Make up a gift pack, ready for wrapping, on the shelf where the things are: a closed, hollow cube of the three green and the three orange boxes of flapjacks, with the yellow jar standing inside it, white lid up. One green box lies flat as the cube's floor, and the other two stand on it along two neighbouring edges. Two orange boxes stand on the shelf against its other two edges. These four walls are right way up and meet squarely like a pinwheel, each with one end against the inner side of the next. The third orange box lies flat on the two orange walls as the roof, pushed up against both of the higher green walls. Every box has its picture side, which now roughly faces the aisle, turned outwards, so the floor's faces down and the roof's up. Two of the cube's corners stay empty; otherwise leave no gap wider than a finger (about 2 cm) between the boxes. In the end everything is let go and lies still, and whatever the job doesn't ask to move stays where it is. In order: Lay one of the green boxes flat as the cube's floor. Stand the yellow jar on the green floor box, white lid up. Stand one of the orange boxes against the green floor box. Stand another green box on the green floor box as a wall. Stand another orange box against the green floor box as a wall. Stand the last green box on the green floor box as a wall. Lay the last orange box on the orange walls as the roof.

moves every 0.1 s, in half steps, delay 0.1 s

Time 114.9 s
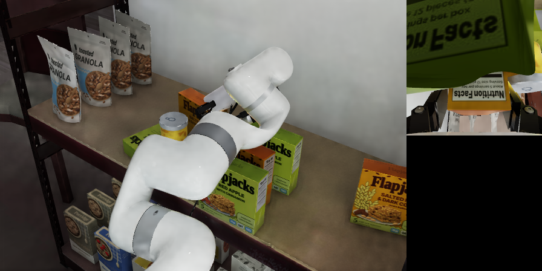C536 R505658506454570555577500564062

hold
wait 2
R504492494
R511484488
R514480487
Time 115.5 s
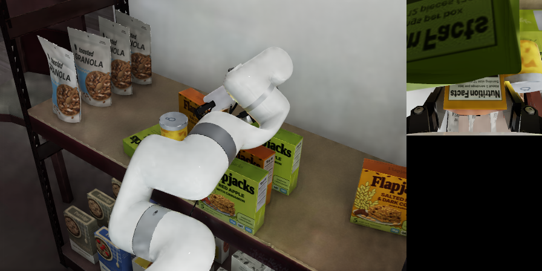C536 R505657505454570555576500565063

R514482487
R513480487
R513480487
R513482487
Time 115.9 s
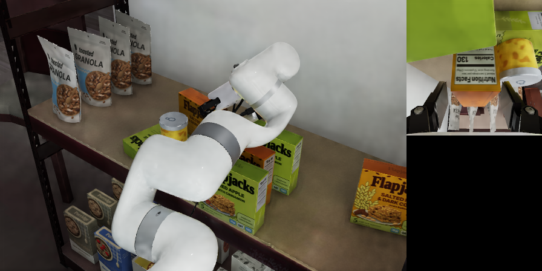C536 R508653502454570555576500565063

R514482487
R514482487
R514482487
R513482487
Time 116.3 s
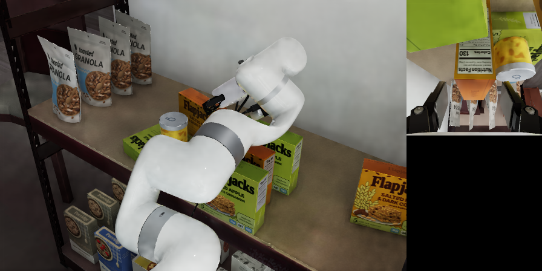C536 R510649499454570555576500565063

R513482487
R510484486
R507484485
R505480484
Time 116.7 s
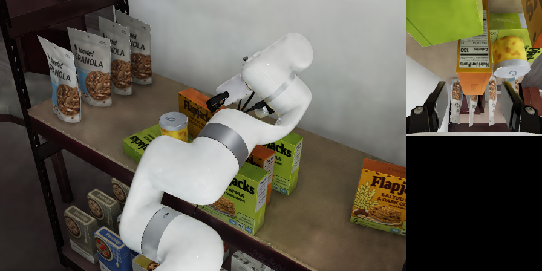C536 R512646496454570555576500565063

R505478484
R503486490
R501496497
hold
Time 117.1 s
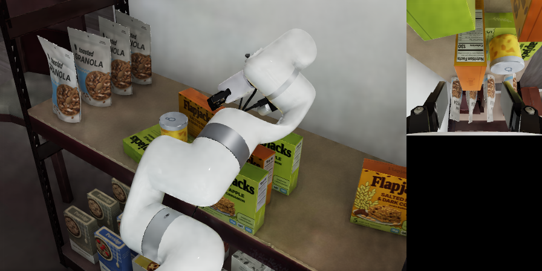C536 R512643494454570555576500564063

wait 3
R509500484500498500500
R530504441499492503500
R554506386499488509500
R561500346503484514500
